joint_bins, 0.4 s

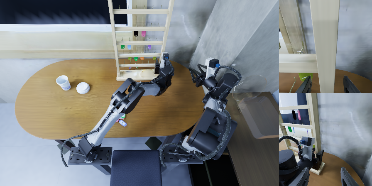R joints -34 75 36 38 -62 0, 360 -295 265, 88 47 -1, 47 -88 -2, 52. L joints -47 146 105 40 -51 0, 532 -154 150, 100 6 -1, 6 -100 -1, 52. Camera -172 5 835, 55 -3 -83, -1 -100 2

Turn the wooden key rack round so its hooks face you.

128 128 128 128 128 128 140 128 128 128 128 129 128 139
